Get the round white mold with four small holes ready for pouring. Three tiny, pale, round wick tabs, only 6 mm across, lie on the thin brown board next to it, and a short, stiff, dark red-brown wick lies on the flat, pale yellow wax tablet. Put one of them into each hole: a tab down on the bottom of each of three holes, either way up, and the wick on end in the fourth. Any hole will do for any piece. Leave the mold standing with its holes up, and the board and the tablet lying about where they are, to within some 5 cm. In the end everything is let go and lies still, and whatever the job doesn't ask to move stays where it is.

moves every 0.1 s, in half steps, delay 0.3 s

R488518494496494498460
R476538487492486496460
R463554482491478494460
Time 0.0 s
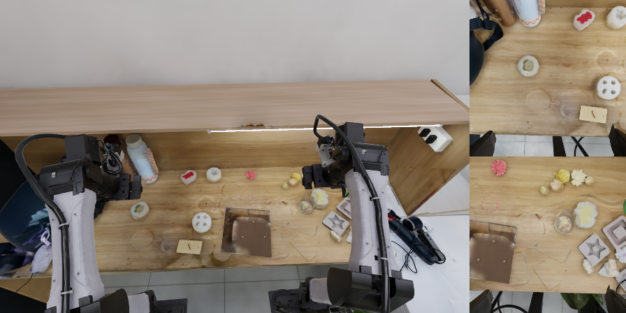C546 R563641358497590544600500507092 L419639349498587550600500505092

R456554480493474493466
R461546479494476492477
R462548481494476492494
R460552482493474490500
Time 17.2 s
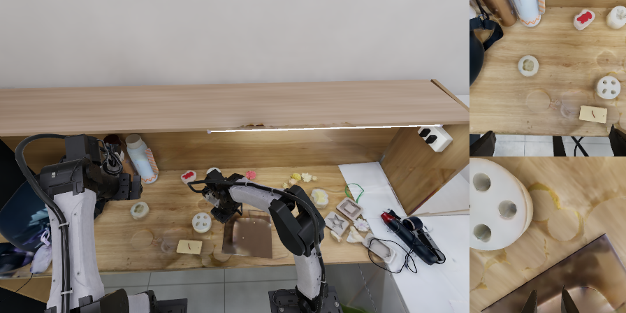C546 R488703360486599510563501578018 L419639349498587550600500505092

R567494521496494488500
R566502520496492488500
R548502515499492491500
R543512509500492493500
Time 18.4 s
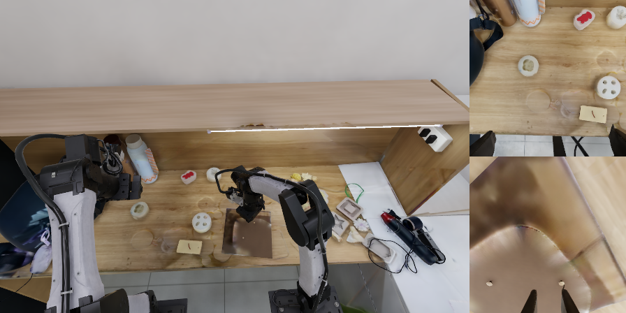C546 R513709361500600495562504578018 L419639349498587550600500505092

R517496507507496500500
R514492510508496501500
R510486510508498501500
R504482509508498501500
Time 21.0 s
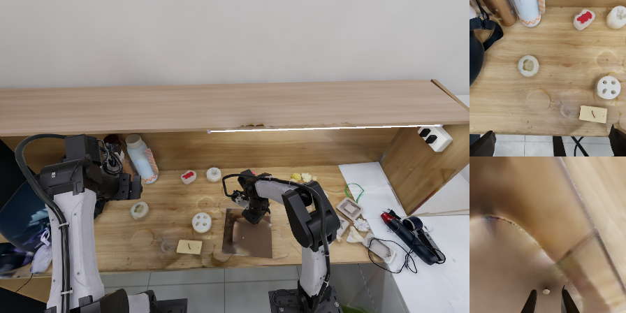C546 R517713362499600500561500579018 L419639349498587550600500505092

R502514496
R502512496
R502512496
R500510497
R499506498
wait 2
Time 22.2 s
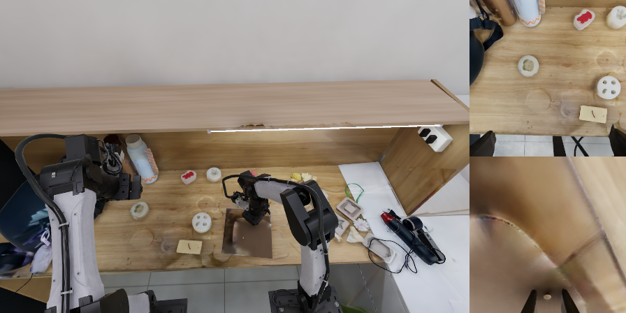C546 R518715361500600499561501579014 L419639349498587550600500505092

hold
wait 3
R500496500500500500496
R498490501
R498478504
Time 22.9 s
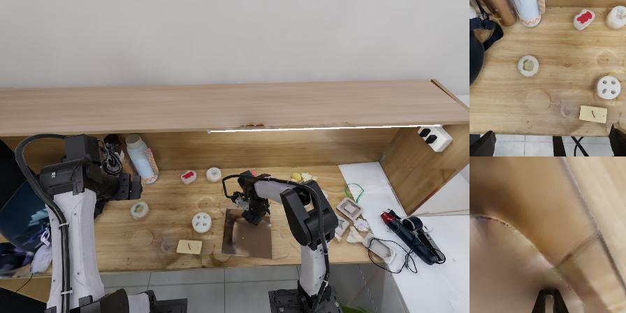C546 R518715361500600499561501579005 L419639349498587550600500505092

R497464507501500502506
R485446513507500507500
R472432523514500512500
R443418523521500519500
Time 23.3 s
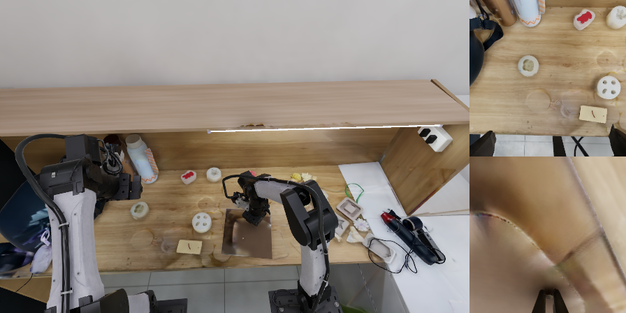C546 R518715360501600497561502579005 L419639349498587550600500505092

R416406523529500526500
R395412521529502531500
R391424516528504532500
R401436516524506530500
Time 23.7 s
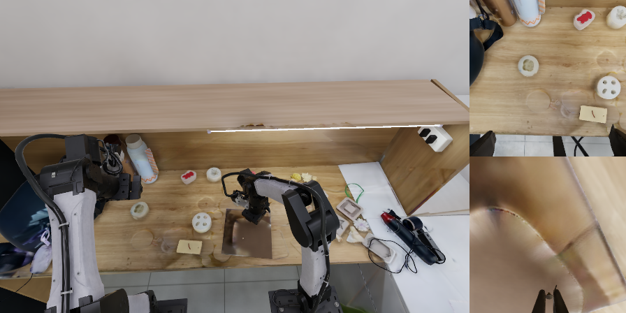C546 R516710361500600498560501580005 L419639349498587550600500505092

R402440514523506528500
R397440514524506530500
R400442515523506528500
R400448512521506529500
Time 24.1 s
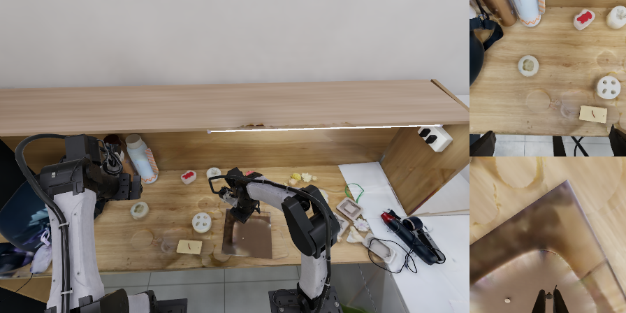C546 R502705361489599509559499581005 L419639349498587550600500505092

R400452512521506529500
R407460510519506526500
R433466506511504519500
R447480508509506516500
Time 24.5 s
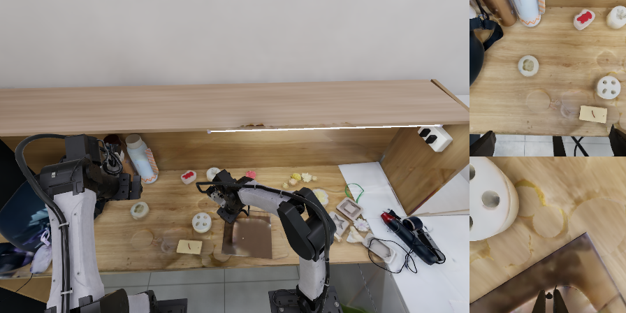C546 R488703363478596519559497580005 L419639349498587550600500505092

R449488512509506516500
R450492506509504513500
R458494500507502510500
R468496500506504508500
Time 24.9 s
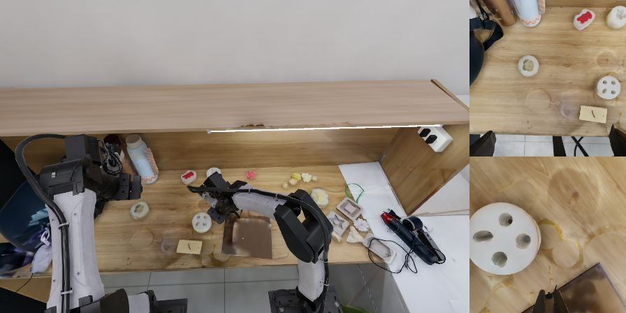C546 R478701363470592525560498580005 L419639349498587550600500505092

R474498501505504507500
R478500501503504505500
R479504498503504505500
R479502498503504505500
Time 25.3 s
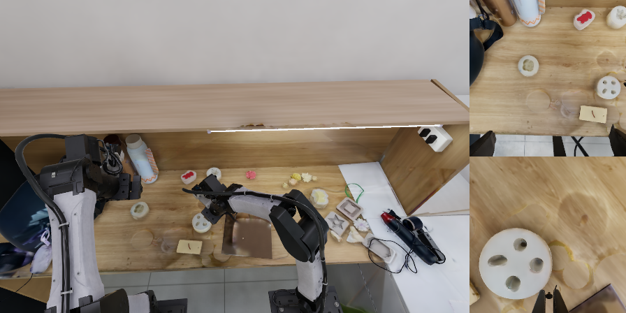C546 R472701364465589529560498580005 L419639349498587550600500505092

R485502496
R491502494
R495500496
R495498496
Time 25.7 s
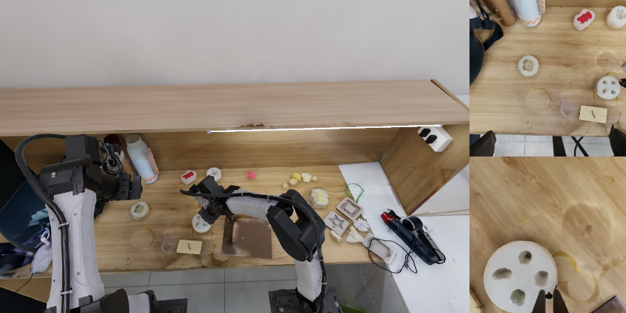C546 R469702365462588530560498580005 L419639349498587550600500505092

R495498496
R495498496
R498498497
hold
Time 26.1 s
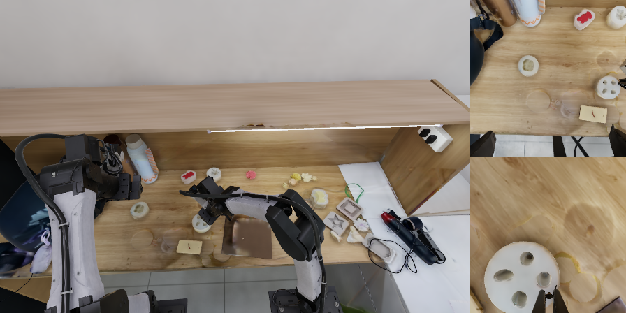C546 R469702364463588530561498580005 L419639349498587550600500505092

hold
hold
hold
hold
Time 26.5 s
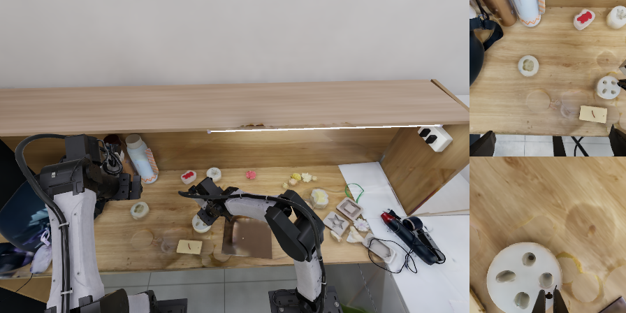C546 R469702364463588531561498579005 L419639349498587550600500505092

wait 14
R496504501
R494510502
R496514501
R500522500
R500530500
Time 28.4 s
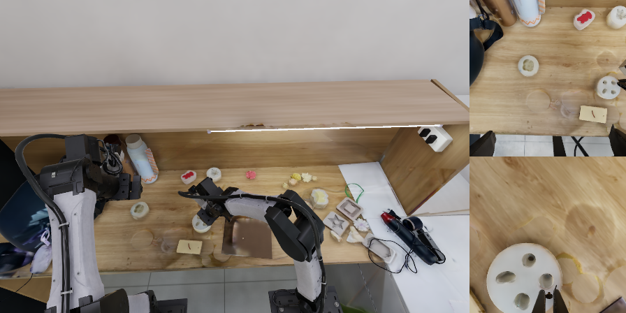C546 R468702364462587532562498579005 L419639349498587550600500505092

R502532499
R503534498
R504534495497500495500
R505530497497500495500
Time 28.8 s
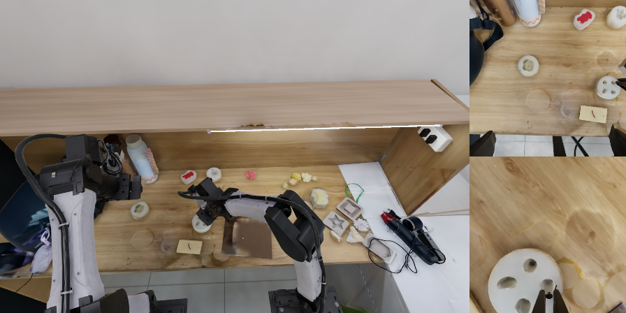C546 R467702365461586533561498579005 L419639349498587550600500505092

R505528497495500493500
R504526499495500493500
R503526498497500495500
R503520498
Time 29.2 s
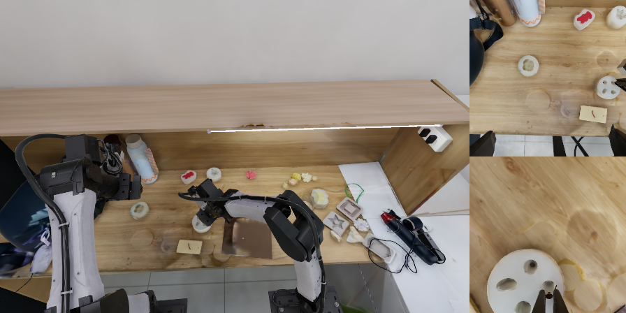C546 R467703364460586533561498579005 L419639349498587550600500505092

R503508500
hold
hold
hold
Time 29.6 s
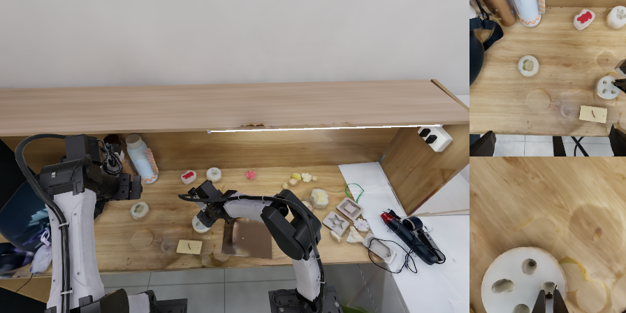C546 R468706364462587532561498579005 L419639349498587550600500505092

hold
hold
R500500500500500500514
R500500500500500500514
R500500500500500500508
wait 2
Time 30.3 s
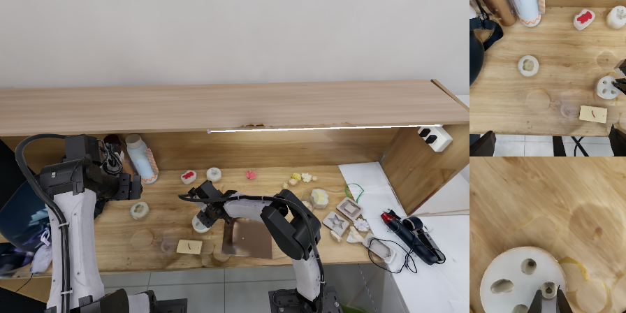C546 R468706364462587532561498579014 L419639349498587550600500505092

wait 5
R500490500
R500480500502500503500
R498460501505500507500
R498440501509500509500
R511434495503500505500
R523428491499500498500
R540436484490500490500
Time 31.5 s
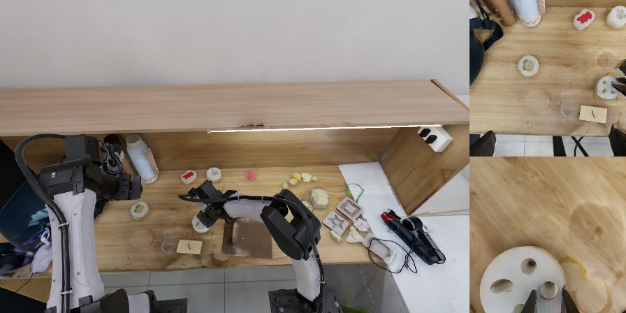C546 R468706364462587532561498579018 L419639349498587550600500505092

R547438486488500486500
R550438491488500486500
R553440492489500488500
R532444500495500496500
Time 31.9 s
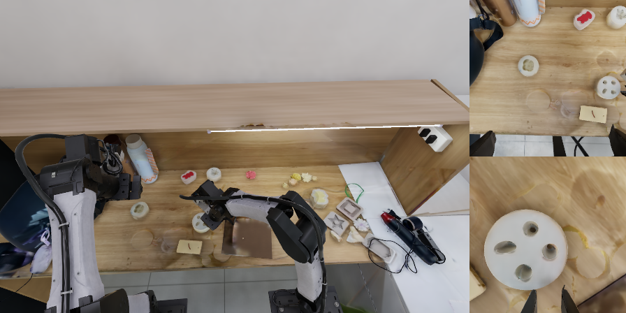C546 R475705358472593523561499579018 L419639349498587550600500505092

R533454498494498495500
R541462493490498490500
R530464498494498495500
R533476498493500493500
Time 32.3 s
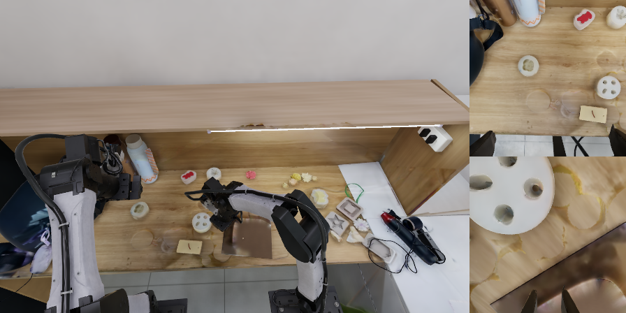C546 R486704353487598511561499579018 L419639349498587550600500505092

R538484495490500490500
R537486496490500490500
R529498499
R524506500
